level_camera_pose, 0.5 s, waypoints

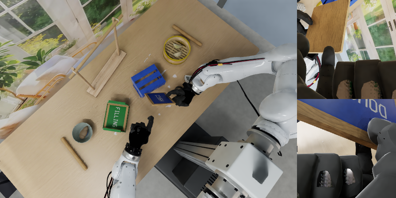R 105 981 208, -97 10 23, 13 -58 81, 5, tips 4 -142 172, 6 -169 176, 3 -140 115, 13 -136 104, 23 -130 90. L 15 905 69, 49 72 50, -1 -57 82, 23, tips -26 135 182, -24 179 184, -9 137 114, 2 136 103, 13 133 91. Camera 1130, 1 98 20, 100 -1 0
R526745302403510523513442581005t500500500i500500500m500500500r500500500l500500500 L504726267549572550499443582023t500500500i500500500m500500500r500500500l500500500

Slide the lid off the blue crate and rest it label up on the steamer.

R547739337411502546525418552000 L504726267549571550499443582026t501500500i500499500
